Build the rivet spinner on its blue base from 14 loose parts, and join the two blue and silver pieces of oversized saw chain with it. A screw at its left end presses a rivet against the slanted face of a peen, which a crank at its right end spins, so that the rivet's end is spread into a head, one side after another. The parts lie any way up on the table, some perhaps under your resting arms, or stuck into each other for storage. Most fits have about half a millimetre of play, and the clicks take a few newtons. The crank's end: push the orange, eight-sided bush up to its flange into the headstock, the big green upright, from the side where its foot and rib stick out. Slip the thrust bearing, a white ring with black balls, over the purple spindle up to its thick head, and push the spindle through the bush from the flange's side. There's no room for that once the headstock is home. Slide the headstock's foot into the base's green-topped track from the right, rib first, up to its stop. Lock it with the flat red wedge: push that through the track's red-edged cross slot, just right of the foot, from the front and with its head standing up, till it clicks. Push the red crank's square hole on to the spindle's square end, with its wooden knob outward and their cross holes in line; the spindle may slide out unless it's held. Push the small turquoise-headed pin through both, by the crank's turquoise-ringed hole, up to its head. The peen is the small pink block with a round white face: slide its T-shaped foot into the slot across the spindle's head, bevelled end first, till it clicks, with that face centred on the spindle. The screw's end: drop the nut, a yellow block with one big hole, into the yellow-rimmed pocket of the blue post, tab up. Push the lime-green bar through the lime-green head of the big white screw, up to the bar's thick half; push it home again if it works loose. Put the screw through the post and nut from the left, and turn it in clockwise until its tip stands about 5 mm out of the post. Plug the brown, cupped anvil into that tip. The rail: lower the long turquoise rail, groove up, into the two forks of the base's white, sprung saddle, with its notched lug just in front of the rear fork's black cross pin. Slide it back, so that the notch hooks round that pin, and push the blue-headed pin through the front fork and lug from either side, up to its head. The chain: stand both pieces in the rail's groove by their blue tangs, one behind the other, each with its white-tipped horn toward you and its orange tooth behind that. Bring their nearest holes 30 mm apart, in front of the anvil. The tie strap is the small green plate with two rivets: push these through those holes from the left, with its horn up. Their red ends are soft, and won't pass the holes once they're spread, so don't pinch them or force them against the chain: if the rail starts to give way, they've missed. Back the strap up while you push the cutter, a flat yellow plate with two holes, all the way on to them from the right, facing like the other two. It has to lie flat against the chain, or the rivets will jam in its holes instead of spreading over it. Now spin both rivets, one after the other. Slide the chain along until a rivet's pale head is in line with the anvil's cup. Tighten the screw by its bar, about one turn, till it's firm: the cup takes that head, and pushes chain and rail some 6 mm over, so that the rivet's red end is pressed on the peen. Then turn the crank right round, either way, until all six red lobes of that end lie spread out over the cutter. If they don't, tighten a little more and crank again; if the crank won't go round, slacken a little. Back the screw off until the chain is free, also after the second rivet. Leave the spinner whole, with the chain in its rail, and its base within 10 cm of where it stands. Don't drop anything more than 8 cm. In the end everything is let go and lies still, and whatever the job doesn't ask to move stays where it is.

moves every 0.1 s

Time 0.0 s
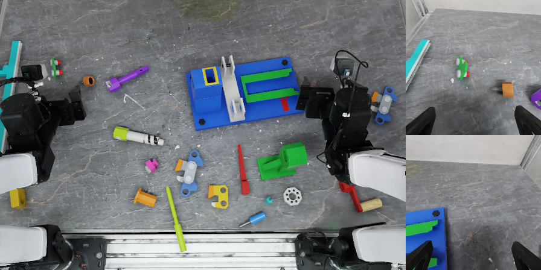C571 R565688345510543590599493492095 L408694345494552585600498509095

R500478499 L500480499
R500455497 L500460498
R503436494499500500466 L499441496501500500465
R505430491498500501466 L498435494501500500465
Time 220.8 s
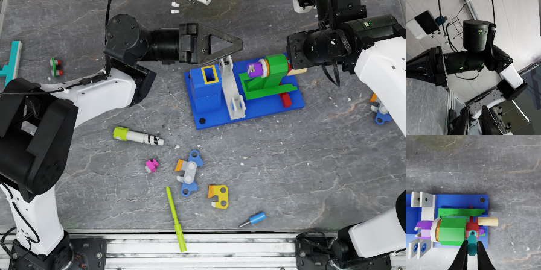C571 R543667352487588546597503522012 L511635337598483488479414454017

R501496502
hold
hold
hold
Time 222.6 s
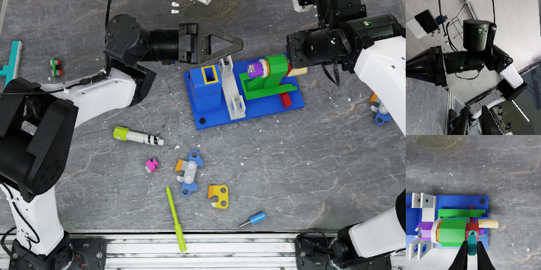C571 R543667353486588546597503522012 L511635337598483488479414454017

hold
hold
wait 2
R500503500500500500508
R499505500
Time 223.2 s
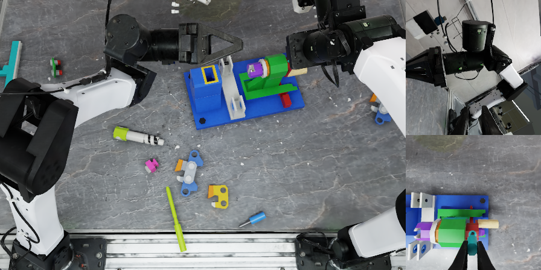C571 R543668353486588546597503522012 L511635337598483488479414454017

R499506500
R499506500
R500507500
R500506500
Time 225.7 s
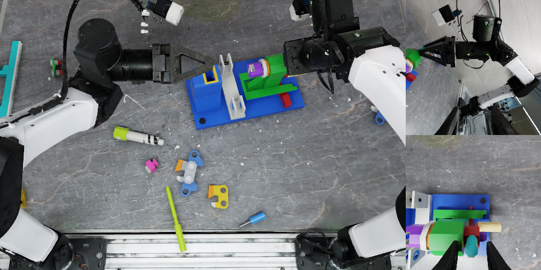C571 R543674353486587547597503522034 L497643331600501500501410457039

R503479490 L470515483498495514500
R504471485 L469515483497495513500
R505461482 L469514482497495513500
R504463488503500501500 L467514481497495514500
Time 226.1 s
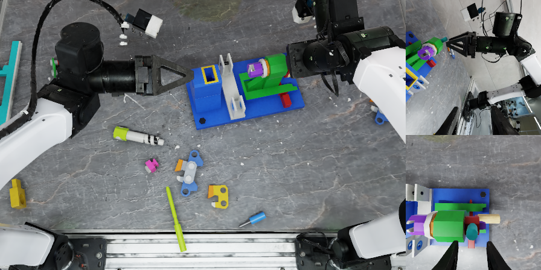C571 R544670349487588545597503522034 L487648328599515508517410461039

R503470493503500501500 L467514479498495514500
R502481496 L465515477497495515500
R501487497 L464518475496495515500
R501487498 L462519475496494516500
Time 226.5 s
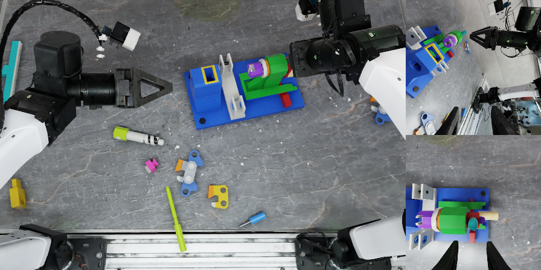C571 R544667348486588545597504522034 L476653324594530515534413465039

R500486499 L460520473495494516500
R500487500 L470515477496496512500
R500489500 L470515476496496512500
R501493500 L469516475496496513500
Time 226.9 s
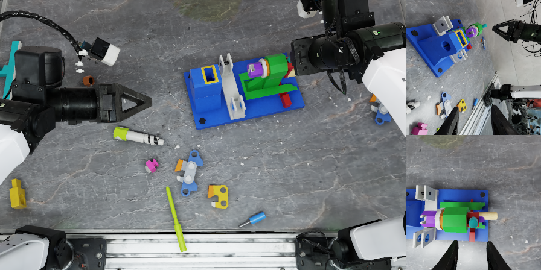C571 R544664348486587546597504523034 L466658319587544520549418471039

R500497500 L468514477496495513500
L467513476497495514500
L465515474496495514500
L466515474496495514500
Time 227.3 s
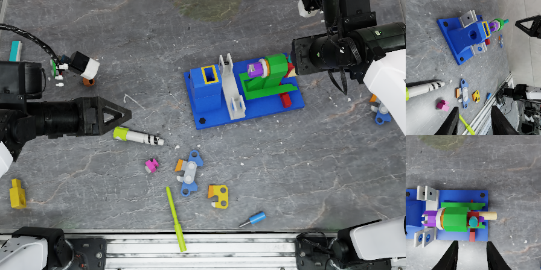C571 R544664348486587547597504523034 L455663315578558525563425477039

L465516473495494514500
L465517472495494515500
L467516474495494514500
L466516474495494514500
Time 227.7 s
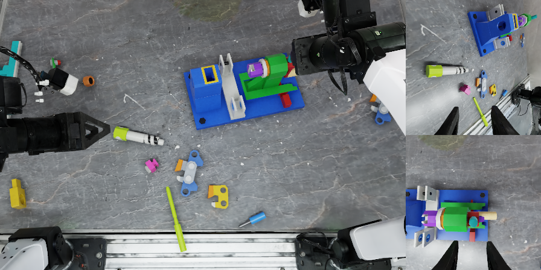C571 R544664348486587547597504523034 L443669309565570529575436486039

L465517474495494514500
L467516475496495513500
L467516474496495514500
L467515474496495515500
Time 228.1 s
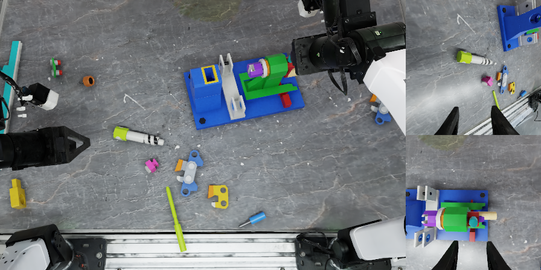C571 R544664348486587547597504523034 L431675304551580531585448495039

L468514475496495514500
L468515475495494514500
L466516475495494514500
L469515476496494513500
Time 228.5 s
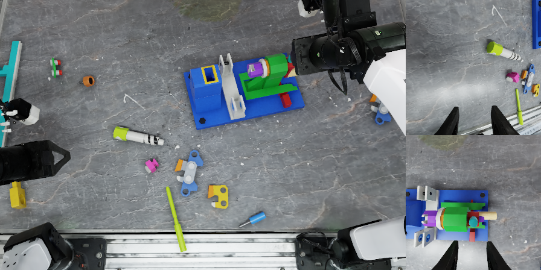C571 R544664348486587547597504523034 L419680298535588531592462505039

L468515477496495514500
L468515477496495515500
L469514479496495514500
L467514479496494514500
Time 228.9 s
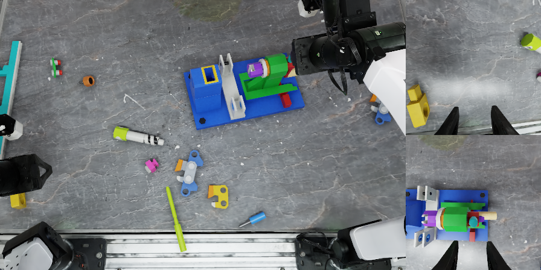C571 R544664348486587547597504523034 L408686292519594529596476514039

L467514480497495514500
L468513483498495514500
L479507489500498511500
L482505492500498510500
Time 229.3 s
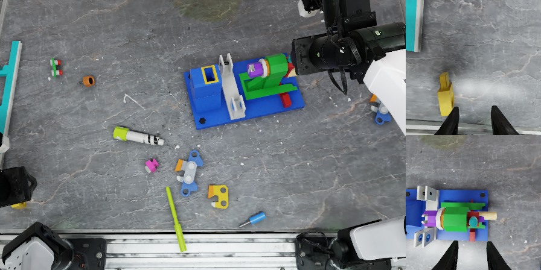C571 R544664348486587547597504523034 L399690287505597526597489520039

L483504494501498508500
L484504493501497507500
L486503494501497506500
L489502496501498506500
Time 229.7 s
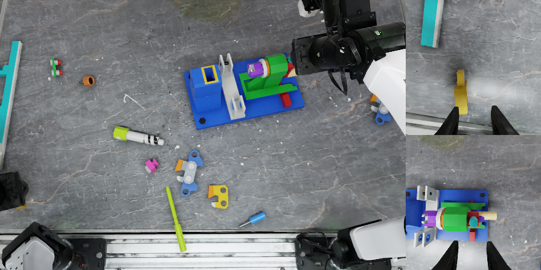C571 R544664348486587547597504523034 L393692285498597524597497523039

L491501497501499505500
L492501498501499504500
L492501498502498504500
L493501498502498504500
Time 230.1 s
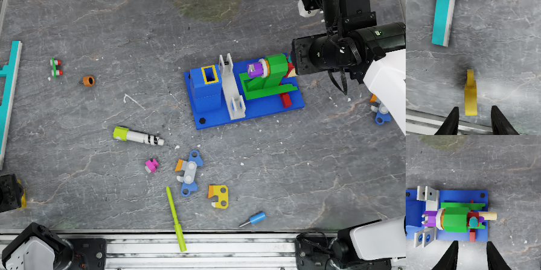C571 R544664348486587547597504523034 L390694283493597523597501524039

L495501498502498503500
L497499500502499502500
L499498501
L500497501
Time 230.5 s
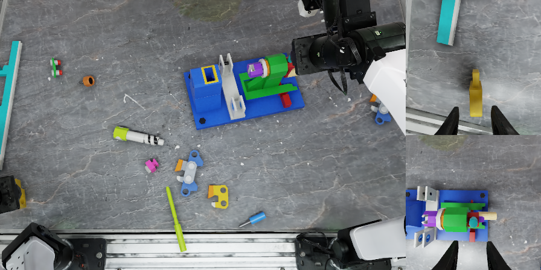C571 R544664348486587547597504523034 L389694283491597523597503525039

L501497501
L502498501
L502498501
L502498501
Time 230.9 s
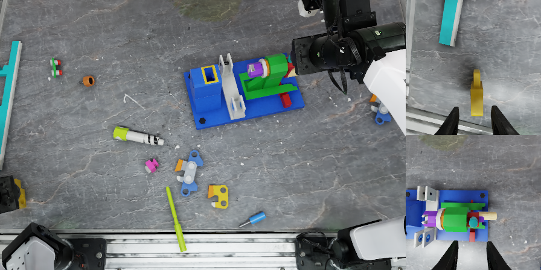C571 R544664348486587547597504523034 L389694283489597524597504525039

L503500500
L503500500
L503500500
L502500500
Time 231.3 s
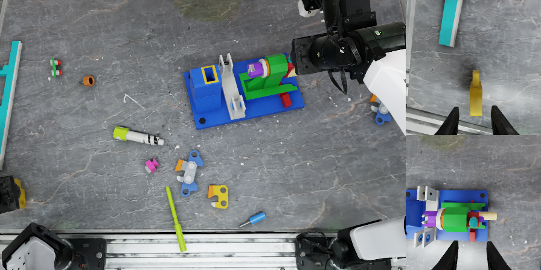C571 R544664348486587547597504523034 L389693283490596525597504525039

hold
hold
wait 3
L499508502
L499514504500499500500
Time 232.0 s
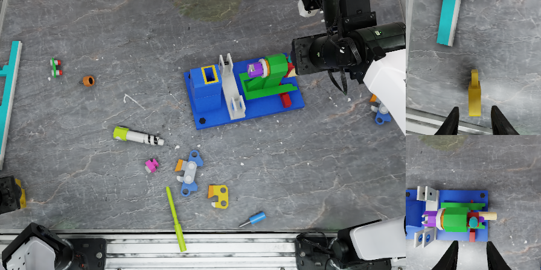C571 R544664348486587547597504523034 L390694283491596525597503526039

L498518506
L496513508
L494510509
L493507509502500503500
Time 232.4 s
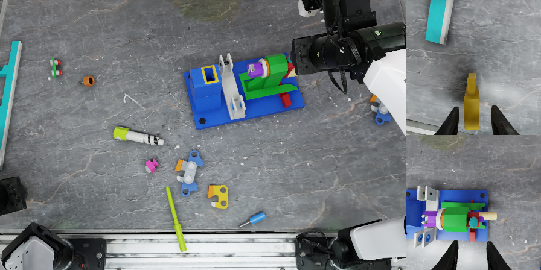C571 R544664348486587547597504523034 L390699284493597524596501527039

L493508507501500503500
L494508507
L494508506501500503500
L495507506501500503500
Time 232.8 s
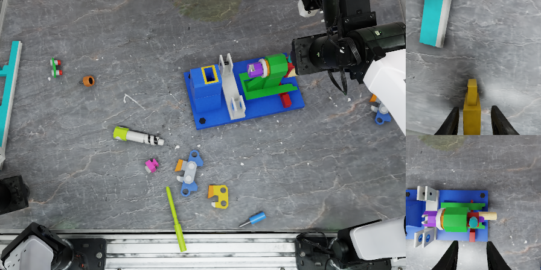C571 R544664348486587547597504523034 L390702285493597524596500528039

L494506505501500503500
L495503505501501503486
L495501504501501503486
L496500503500501503492
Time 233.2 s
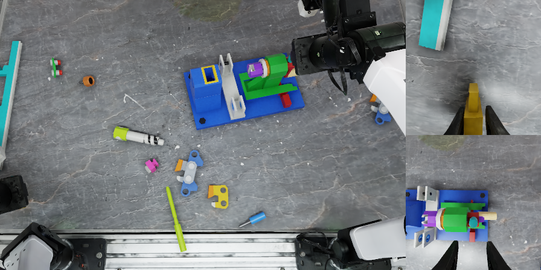C571 R544664348486587547597504523034 L389703285493597524596500528026

L497500502
L497501502
L497501501
L498501500500500501490
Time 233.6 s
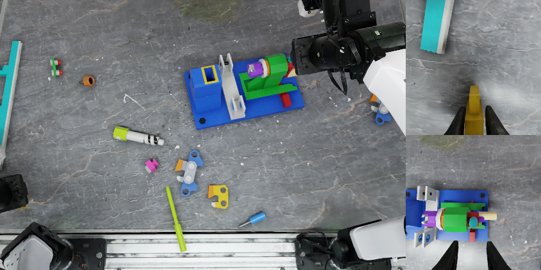C571 R544664348486587547597504523034 L389704286491597524596502527023

L499500499500500501490
L499500499500500500494
hold
hold
hold
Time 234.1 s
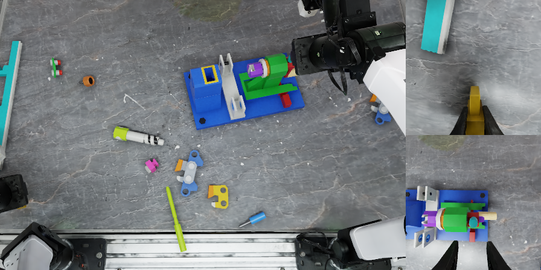C571 R544664348486587547597504523034 L389704286491597524596502527018

L500500500500500500483
L500500500500500500483
L500500500500500500484
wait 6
R492504492500495504500 L503485501
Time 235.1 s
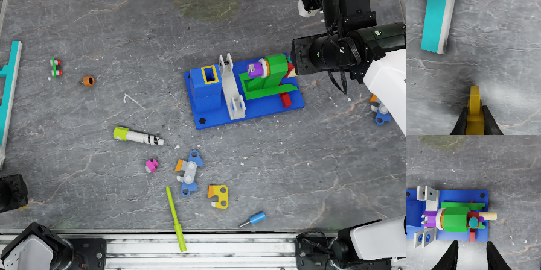C571 R544664348486587547597504523034 L389704286491597524596502527017

R485507484501490509500 L505470501
R485508483501490509500 L504468501500501500490
R480503478502487512500 L515473505502506496490
R474497479504484515500 L530484503501512489490
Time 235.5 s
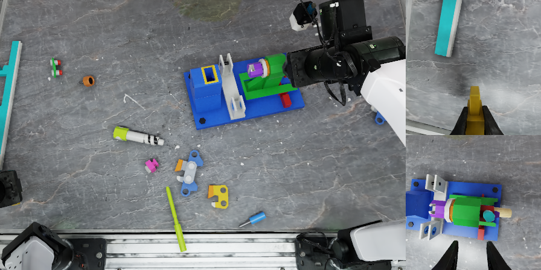C571 R540669343475587543594512531034 L390696287491596526597502524017

R470499475504481518500 L544489505502518485490
R469501473504480519500 L549487509504520484490
R468502472504479520500 L551486512506521483490
R468500473504479520500 L552486512506521483490
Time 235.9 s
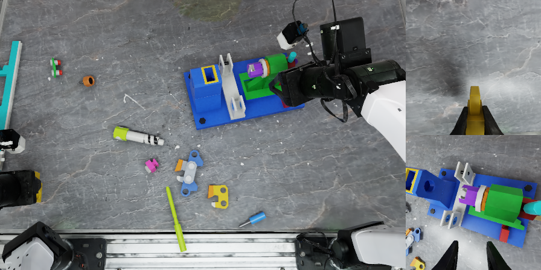C571 R532673334454581536584527547034 L404695288510596526599488504017

R467498473505479520500 L551485512507520482490
R467498473505479521500 L552485512507520482490
R467498471505479521500 L551484512507519482490
R467498470505478521500 L551484513506520482490
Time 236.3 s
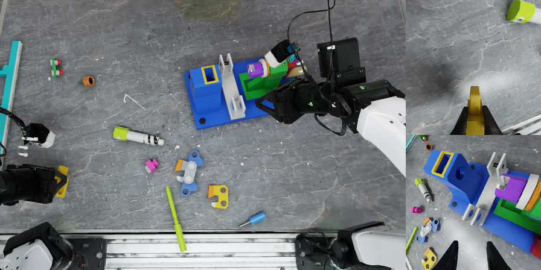C571 R524677327435571527569540560034 L419693291530592526595475480017

R467497470505478521500 L551483513506519481490
R466497470505478522500 L550483515506518481490
R465498468505477522500 L550482516507517481490
R465501467504477522500 L550481518507517481490
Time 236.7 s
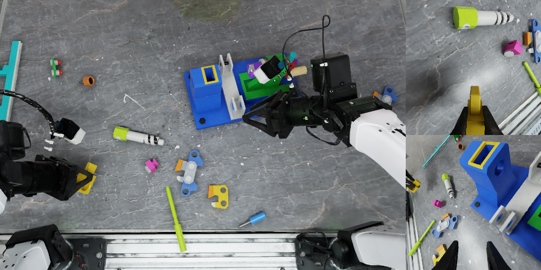C571 R516679319420557516549548573034 L433692292549585518583461460017

R466503466503477521500 L550480518507517480490
R467503466502477521500 L550479519508517480490
R468502466503477521500 L551479519508518480490
R470501466503478522500 L552478519508518480490
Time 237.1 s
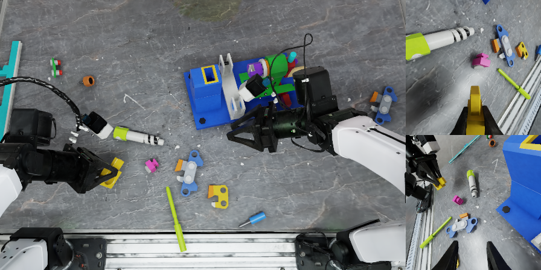C571 R507683311410543499525554580034 L447690294564577509566451443017

R479498474503483517500 L552479519508518479490
R488493483502489512500 L552479518508518479490
R494489491502494508500 L552481517508519478490
R497491492501496506500 L553482517508520478490
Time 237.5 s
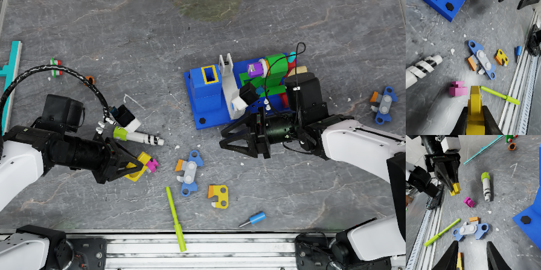C571 R504683308406534493513553584035 L462689297575566497546444431017

R498494491499496504500 L553484517508520478490
R498496490498497503500 L553485516509521478490
R499498491497497502500 L550486515509520478490
R499499493 L544487513508518480490
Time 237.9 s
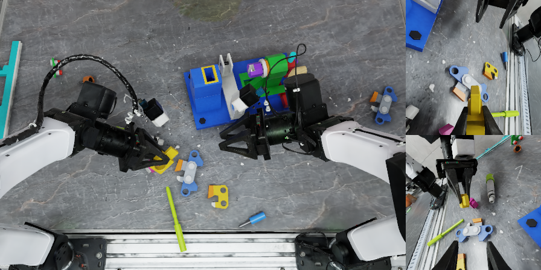C571 R503683307406531490509554584035 L476690301582555483523442422017

R500498497 L538487510507515481490
L526486506506511485490
L522487504505510487490
L520488504503509488490
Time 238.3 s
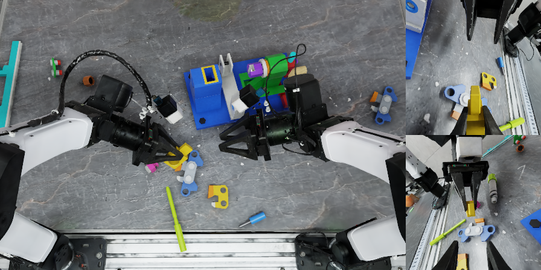C571 R503682306405531489508555583035 L483690303585548477509444418017

L521490504502509489490
L519491502502508490490
L517491501502508490490
L516490501501507490490
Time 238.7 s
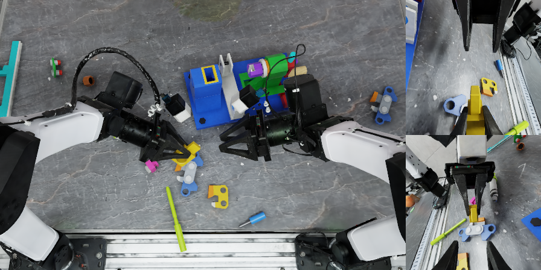C571 R503683306406531488508556583035 L487690304586544473502445416017

L516491501501507491490
L515491501501507491490
L513491500501506492490
L509490500500505493490
